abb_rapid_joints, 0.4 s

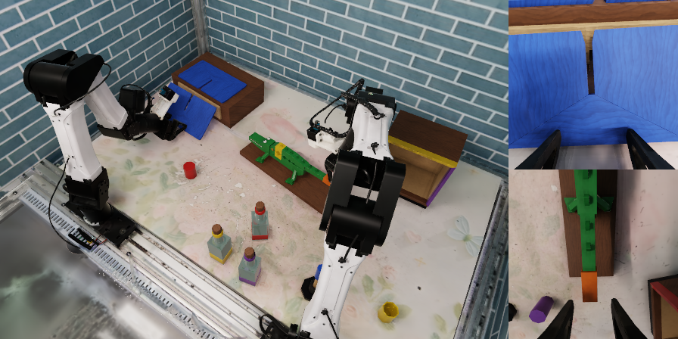R joints 16 118 104 -71 -9 -64, 390 -164 121, 2 17 -99, 99 -16 0, 40. L joints 21 104 25 42 21 17, 372 379 23, 83 -7 -56, -11 -99 -3, 69. Camera -164 -296 817, 51 35 -78, 57 -82 0
T_ROB_R: MoveAbsJ [16.4,118.2,103.5,-71.2,-8.9,-64.4], vmax, fine, tool0;
T_ROB_R: g_MoveTo 39.7;
T_ROB_L: MoveAbsJ [20.9,103.8,24.9,42.1,20.9,16.6], vmax, fine, tool0;
T_ROB_L: g_MoveTo 69.0;

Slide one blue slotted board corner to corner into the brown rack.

T_ROB_L: MoveAbsJ [19.7,106.0,28.3,38.4,20.3,15.9], vmax, fine, tool0;
T_ROB_L: g_MoveTo 69.8;
